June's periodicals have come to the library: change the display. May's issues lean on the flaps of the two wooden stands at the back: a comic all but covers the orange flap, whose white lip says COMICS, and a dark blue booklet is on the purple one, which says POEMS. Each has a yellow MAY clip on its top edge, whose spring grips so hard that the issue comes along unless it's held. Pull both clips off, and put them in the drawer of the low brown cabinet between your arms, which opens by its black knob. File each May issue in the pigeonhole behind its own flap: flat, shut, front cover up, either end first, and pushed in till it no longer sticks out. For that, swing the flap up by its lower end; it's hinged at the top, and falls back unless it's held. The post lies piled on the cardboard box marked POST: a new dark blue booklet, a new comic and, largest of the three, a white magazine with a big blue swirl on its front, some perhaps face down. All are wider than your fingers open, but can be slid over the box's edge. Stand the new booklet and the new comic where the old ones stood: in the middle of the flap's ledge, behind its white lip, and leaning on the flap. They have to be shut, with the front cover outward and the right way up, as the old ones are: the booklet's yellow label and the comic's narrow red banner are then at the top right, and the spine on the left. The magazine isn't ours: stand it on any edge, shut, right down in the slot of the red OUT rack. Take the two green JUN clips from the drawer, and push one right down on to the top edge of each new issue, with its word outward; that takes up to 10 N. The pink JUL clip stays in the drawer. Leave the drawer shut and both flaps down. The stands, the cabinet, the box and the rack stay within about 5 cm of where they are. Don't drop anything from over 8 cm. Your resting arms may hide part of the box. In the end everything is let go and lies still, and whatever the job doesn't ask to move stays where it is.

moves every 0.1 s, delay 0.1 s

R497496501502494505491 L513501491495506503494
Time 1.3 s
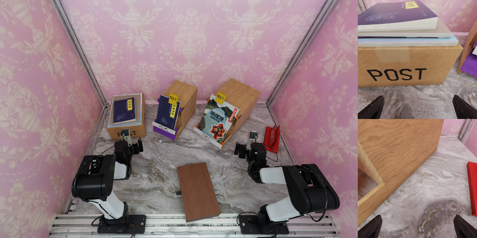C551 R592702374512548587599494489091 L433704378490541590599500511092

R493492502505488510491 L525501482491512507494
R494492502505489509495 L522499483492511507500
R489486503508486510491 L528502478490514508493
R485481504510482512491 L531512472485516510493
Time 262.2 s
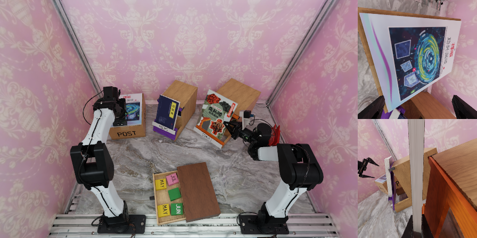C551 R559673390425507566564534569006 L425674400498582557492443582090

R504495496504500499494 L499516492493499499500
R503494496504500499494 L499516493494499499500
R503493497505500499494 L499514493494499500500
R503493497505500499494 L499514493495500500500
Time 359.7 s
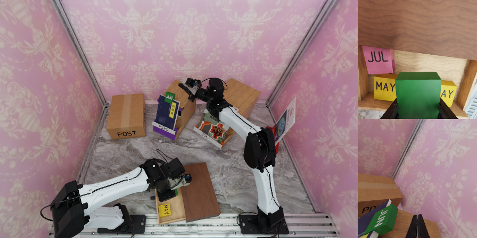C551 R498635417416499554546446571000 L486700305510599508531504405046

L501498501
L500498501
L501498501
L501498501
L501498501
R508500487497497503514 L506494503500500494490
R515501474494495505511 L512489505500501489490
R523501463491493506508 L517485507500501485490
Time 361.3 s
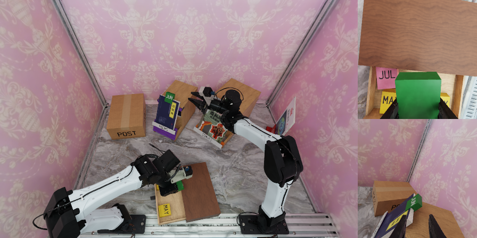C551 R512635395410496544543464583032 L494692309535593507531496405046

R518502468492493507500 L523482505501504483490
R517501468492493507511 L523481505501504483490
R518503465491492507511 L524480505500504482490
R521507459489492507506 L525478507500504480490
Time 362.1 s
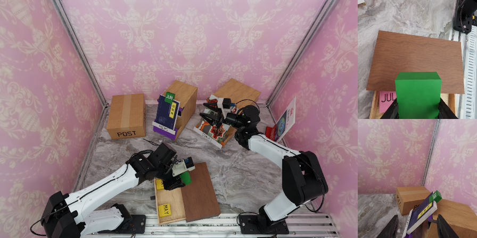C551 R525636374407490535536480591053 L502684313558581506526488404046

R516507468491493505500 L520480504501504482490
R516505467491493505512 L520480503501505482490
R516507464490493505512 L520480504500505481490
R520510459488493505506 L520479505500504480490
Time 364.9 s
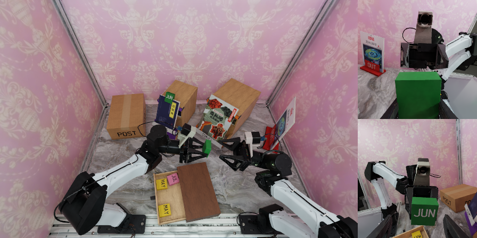C551 R536635329404480518515515598064 L525648329599505491492479403046

R499509507495502500500 L500493499502503496490
R499509506495501500500 L499494499502502497490
R500509506495502500500 L499496499502502497490
R500509506495502499500 L500496500502501497490
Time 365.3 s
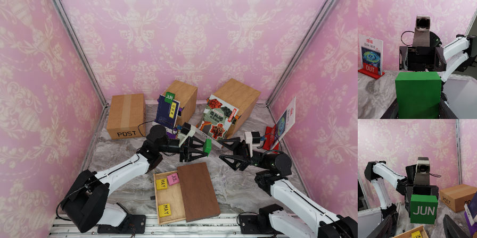C551 R536635329404480518515514598064 L525647329599503490491479403046

R499509506495501499500 L500497499502501497490
R499509506495501499500 L500498500502501498490
R499509506495501499500
R499509506495501499500
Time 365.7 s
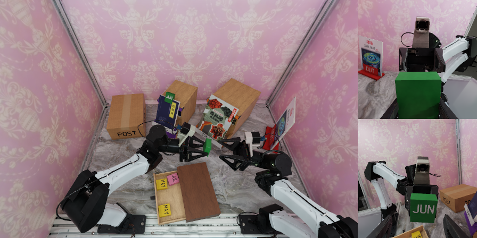C551 R536635329404480518515515598064 L525646328599503490490480403046

R499509506495501499500
R499509506495501499500
R499509506495501499500
R499508506496501500500
R500507505497501500500
R500505503
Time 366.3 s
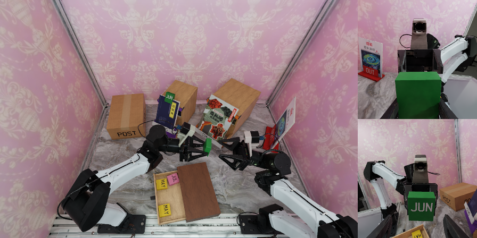C551 R536636331404481519516517597064 L525646329599501489489481402046

R501503501
R500503500
R500503500
R500503500
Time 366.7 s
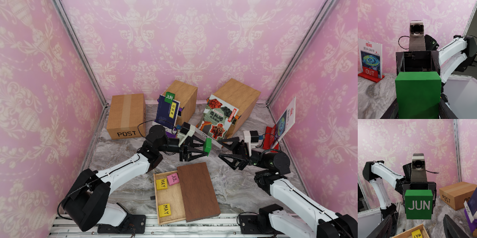C551 R536636331404481519516518597064 L525646328599501489489481402046

R501503500
R501503500
R500503500
R500503500
R500503500
R501503500
R500503500
R500503500
R500503500
R501503500
R501503500
R501503500
R492501501
R485499503
R481497505
R485495507
R489494507501503501500
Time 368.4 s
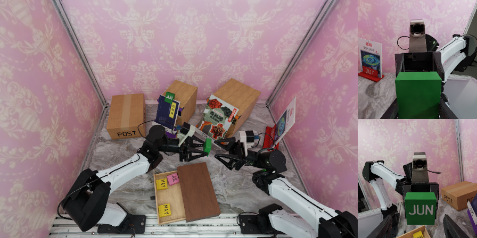C551 R531636331403481518515519597064 L525646328599501489489481402046

R490495507501503501500
R490495505
R490494505
R493494504
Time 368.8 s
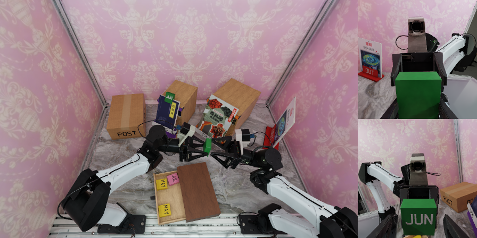C551 R528636332404481520516519597064 L525646328599501489489481402046

R492494504
R492494504
R492494503
R495495502
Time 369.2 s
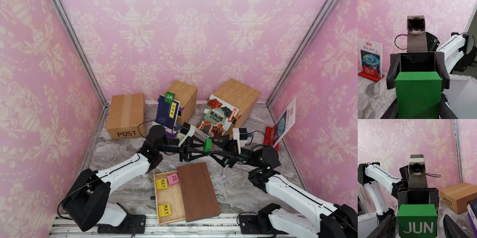C551 R526635333404481521517519597064 L525646328599501489489481402046

R497496501
R498496501501501501460
R498496500501500501460
R499496500501500501460
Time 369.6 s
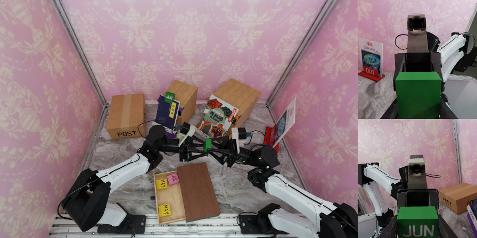C551 R526635333404481521518519597046 L525646329599502489490481402046

R499496500501500501460
R499496500501500501460
R499496500
R499496500
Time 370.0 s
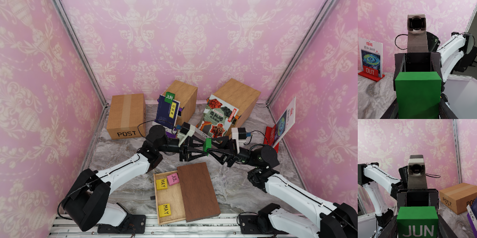C551 R526635333404481521518519597046 L525646329599502489490481402046

R499496500
R499496500
R499496500
R499496500
R499496500
R500496500
R500496500
R500496499
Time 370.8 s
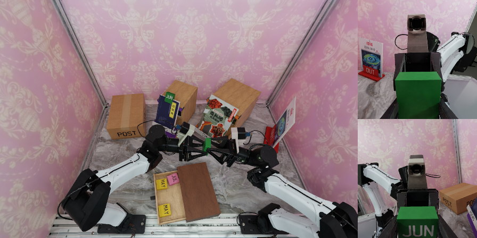C551 R525635334404481521518519597046 L525646329599502489490481402046

R501496499
R501496499
R501496499
R501496499
R501496499
R501496499
R500497499
R500496499
R500497499
R501497499
R500497499
R500497499
R501497499
R501497499
R500497499
R500497499 L500500499500500500521
R500497499 L500499499500500500521
R500497499 L500500499500500500519
hold
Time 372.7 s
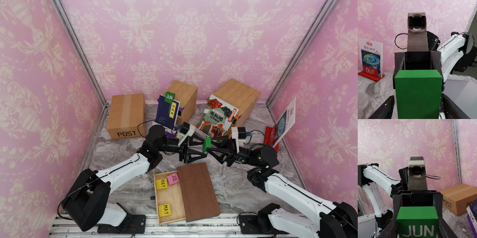C551 R525634334404480521518518597046 L525646329599502489489481402065

R501502499
R500502499
R500502500 L485500502
R500502500 L470501504
R500502500 L467499504
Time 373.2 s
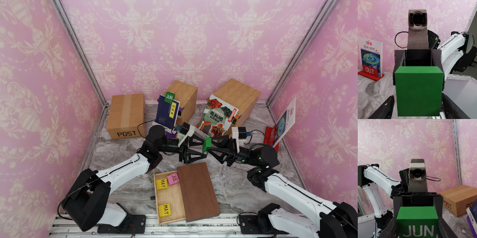C551 R526634333404480521518518597046 L523648329599503489490479403065

R500502499 L463499501501499501490
R500502500 L462503495501499502490
R500502500 L465508494500499504494
R500502499 L470519492500497508483
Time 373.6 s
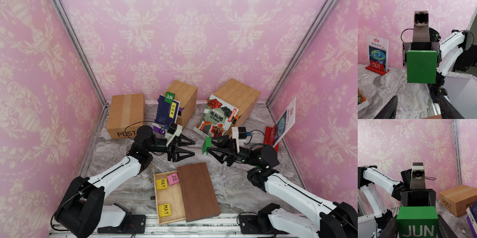C551 R526634333404480521518518597046 L511649331600504494495481402056

R500502499 L475529489499494512484
R500502500 L476537487497492514492
R503501510499506499490 L476543487497491517487
R505500521499513499490 L476547489496489519487
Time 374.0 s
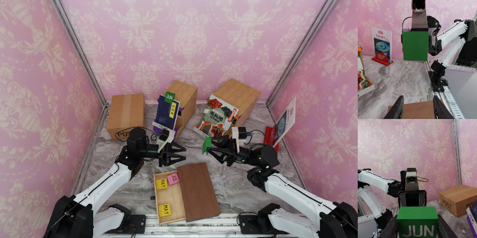C551 R526634334405480522518518597046 L504656327599514500502483402034

R506499524498515499490 L479543491496490518493
R508499529498518498490 L476544489496490520489
R510499532498521497490 L474544488496490522489
R509500528498518497490 L476538490497491519494
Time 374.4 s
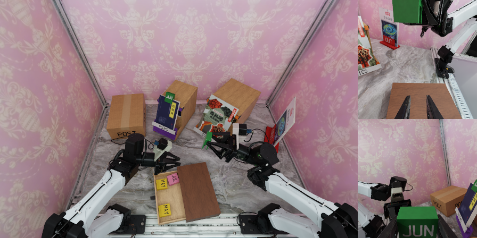C551 R527632341409480537533519592046 L497667324595531509515483403018

R510501529498520496490 L474538487497492520491
R510501531497521496490 L471540486497492522491
R509501526498518496490 L474534488497493519500
R510500528498519496490 L471535486496493520492
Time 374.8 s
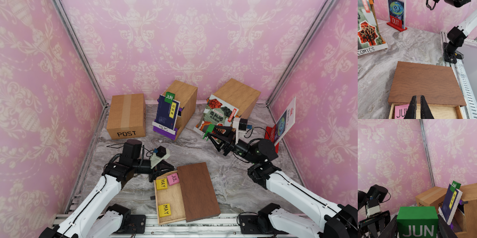C551 R530631349417482554550520584046 L490676321586548516525487404007

R511501530497521495490 L468536485496493521493
R509502526498518496490 L471531486496494519500
R511503528497519495490 L469532484496494520500
R512505530496521494490 L466533484496494521500
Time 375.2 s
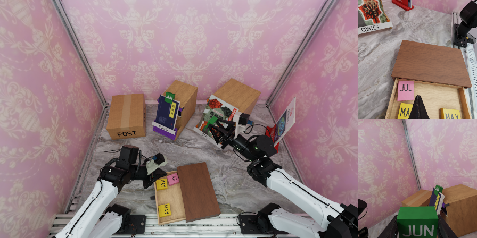C551 R533629357428484568565520574046 L483684317575563520532492406000

R510504526497518495490 L470529485496494519500
R511502527497519495490 L467529484496494520500
R513504528496520495490 L465530482496494521500
R511503525497518495490 L467527484496495518500
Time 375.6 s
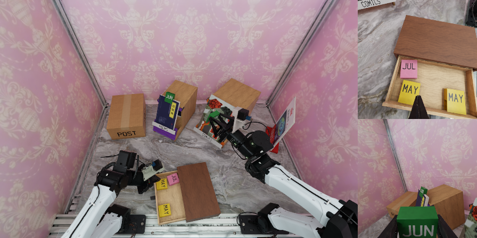C551 R536628364442488580578520559046 L474692314561576524539498408000

R512502525497519495490 L465528482495495520500
R513502526497520494490 L463528482495495521500
R512502523497517494490 L467525482495495519500
R514501525497520494490 L476518486496496513500
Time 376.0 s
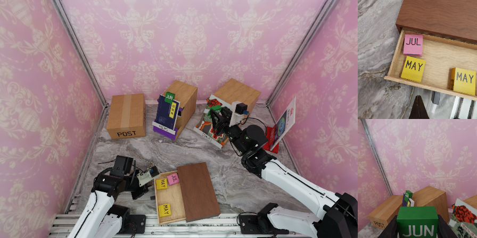C551 R539626372457491590588519544046 L464699311545585526543505410000

R515501527496522494490 L486510490496498507500
R516500530495525494490 L492505493497498504500
R518500531495526493490 L495503494497499502500
R520501531495527493490 L497502494497499501500
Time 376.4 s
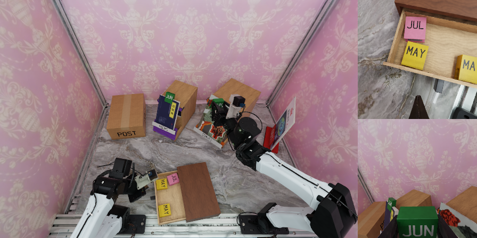C551 R542624380478495597596517522046 L461701310540588526543507410000

R521502530495528493490 L497502494497499501500
R520503529494528493490 L498502494497499501500
R520503527494528492490 L498502494497499500500
R521503526494528492490 L498502494497498500500
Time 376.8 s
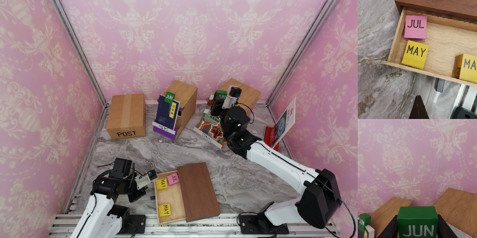C551 R547622390505498600599514495046 L461701310539588526543508410000

R521504525494528492490 L498502494497498500500
R521506524494527492490 L498502494497499500500
R521507524494527493490 L498501494497498500500
R522509523493527493490 L498501494496498500500
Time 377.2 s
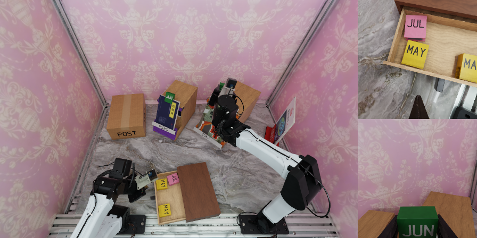C551 R551620398532500595594510468046 L461701310539588526543508410000

R522509523493528493490 L498501494496498500500
R523515522493528492490 L498501494496498500500
R525521522492528492490 L498501494497499500500
R522529516492522493490 L498501494497498500500
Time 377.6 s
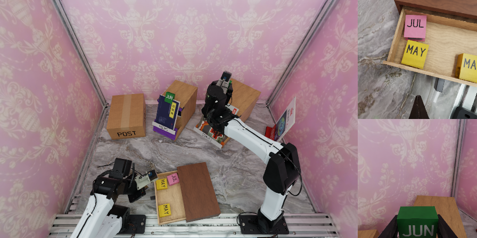C551 R555622405556501583583506444046 L461701309539588526543507410000

R516531510494516494490 L499501495497499500500
R512528504495510496490 L499501496
R508520503497506497490 L499500497
R507521503497503497490 L499500496
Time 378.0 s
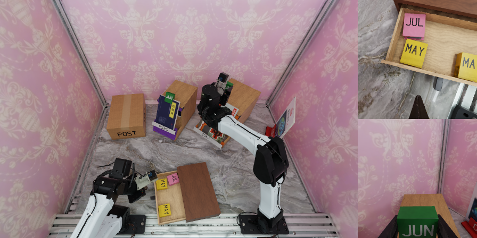C551 R558627406566501575575503434046 L461701309539589525543507410000

R505525505496502497490 L499500497
R504527506495501496490 L499500497
R503526506495500496490 L499500497
R504526506495500496490 L499500497
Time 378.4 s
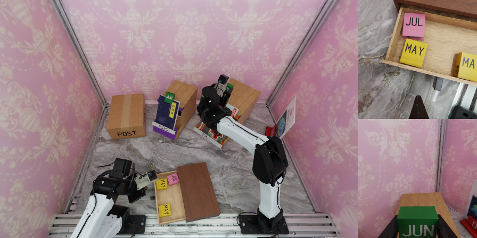C551 R558630406567501574574503433046 L461701309539589525543507410000

R503526506495500496490 L499500497
R503525506496500497490 L499500497
R503522506496500496490 L499500497
R503520505495500496490 L499500498
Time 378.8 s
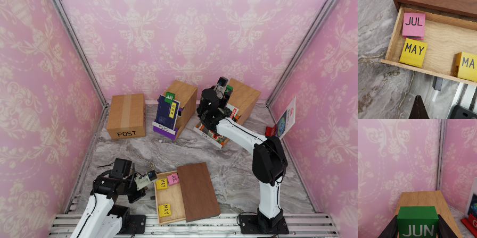C551 R558632406567501574574503433046 L461701309539589525543506410000

R504518505495500496490
R504517505495500496490
R503517505495500496490
R503516505495500496490
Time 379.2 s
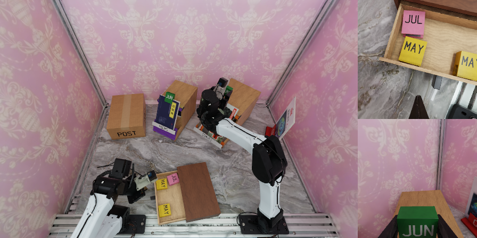C551 R558633406568501574574504433046 L460701308538589524544505410000

R503516505495500496490
R503517506494500496490
R503517506494500496490
R503517506494499496490 L501498500
R503516506495499496490
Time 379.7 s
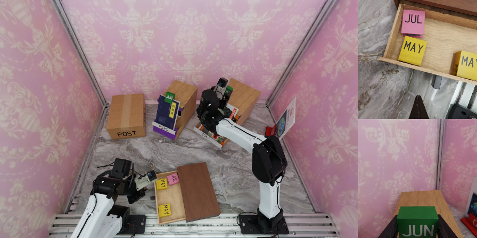C551 R558633406568501574573504432046 L460701308538589524544505410000

R503516506495499496490
R503516506495499496490 L501498500
R503517506495499496490 L501498501
R503517506495499496490 L501498501
R502514505495500497490 L501498501
R501511504496499497490 L501498501
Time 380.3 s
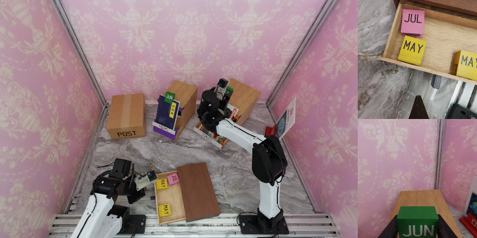C551 R559634406568501573573502432046 L460702308538589523544505410000

R500511504496499497490 L501498501
R500511504496499497490 L501498501
R500511504496499497490 L501498501
R500510504496499498490
R500510504496499498490
R500510504496499497490
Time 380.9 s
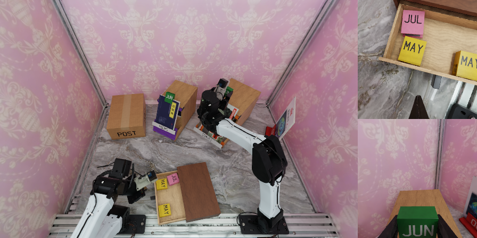C551 R559634406568501573573501432046 L460701308538589524544505410000

R500509504497499498490
R500509504497499498490
R500509504498499498490
R500509504497499498490
R500509504497499498490
R500509504497499498490
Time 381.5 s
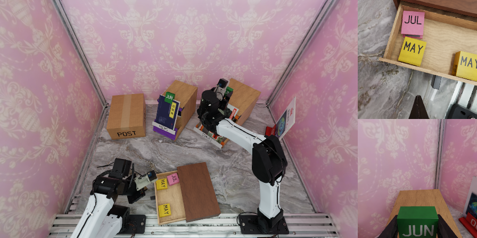C551 R559634406568501573573501432046 L461701308539589524544505410000

R500509504497499498490
R501511505497499498490
R502513506497500497490
R502513506497500497490
R502513505497499497490
R501512504496499498490
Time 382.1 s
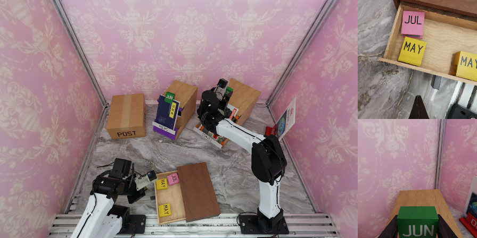C551 R559635407569501573573501431046 L461701308539589524544505410000

R501510504497499498490
R501509504497499498490
R501508504497499498490
R501508504497499498490
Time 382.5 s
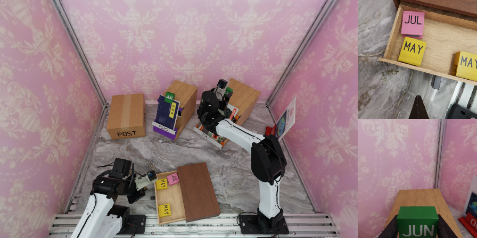C551 R559636407569501573573500431046 L461701308539589524544505410000

R501508504497499498490
R501508504497499498490
R501508504497499498490
R501508504497499498490
R500507503498499498490
R499506502
R498505501
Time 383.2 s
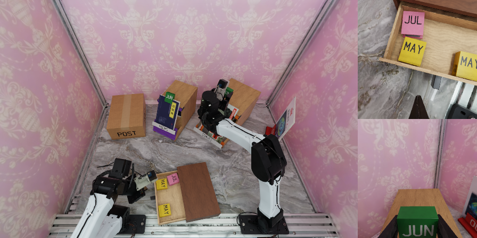C551 R560637408568502573573498432046 L461701308539589524544505410000

R499502500
hold
hold
hold
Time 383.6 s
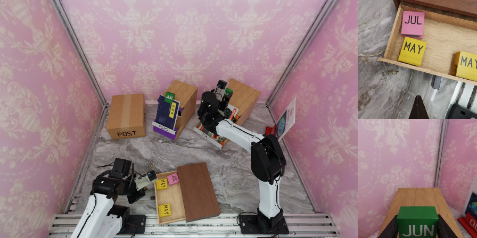C551 R560638408568502573573497432046 L461701308539589524544505410000

hold
R499504500 L503514500
R500510500 L507527501
R500514501 L508539500
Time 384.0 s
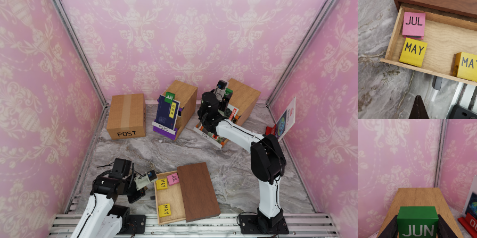C551 R560639408568501573573498432046 L462703309540588525543506410000

R499517501 L507543500499497501500
R499515501 L510528506501495501500
R500512500 L514515509501495501500
R500509501 L521505513502495501500
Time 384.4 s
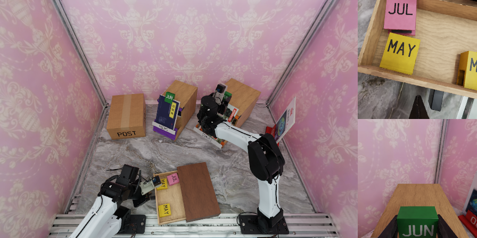C551 R560645408568502573573496432046 L466712307541588522540504408000

R501508501 L524504513501494501500
R502506503 L531502515502493499500
R504505505 L537497518503493497500
R504502505 L532495519503493497500
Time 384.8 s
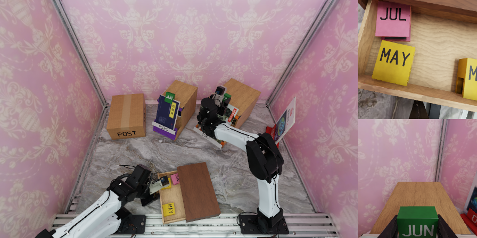C551 R560647408568502573573497432046 L475714308541589520538503408000

R503502504496500504490 L534493519504493496500
R502504505492499506490 L538492520504493495500
R503504504492499506490 L534491519505494495500
R503506503488499510490 L537489520505494494500
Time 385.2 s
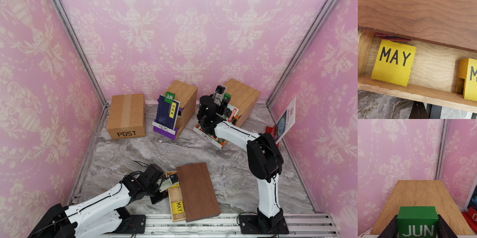C551 R560647410568507573573496432046 L485714310541589519540501408000

R503508502483498513490 L540488521506495494500
R503513500479498516490 L541487520507496494500
R503525494475499516490 L539486520507496492500
R502533489478500510490 L535485519507496491500
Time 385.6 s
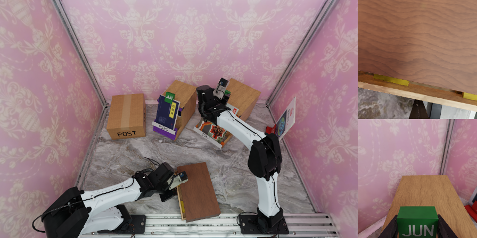C551 R559645414562525574577501436046 L495712312543588520540501408000

R504531487482501505490 L533486518506496492500
R505522487489502501490 L525489516506496494500
R504513490492501500490 L524486515507497492500
R504512492493501498490 L509486511506498494500
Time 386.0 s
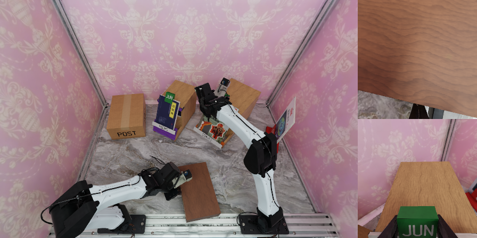C551 R560650413560536571576500435046 L497713313540589520542502409000

R503512493493500497490 L495488507505497497500
R503511493493500497490 L490489506504497498500
R503513493492500498490 L480484501503498501532
R503514492491500498490 L468484497500498505532
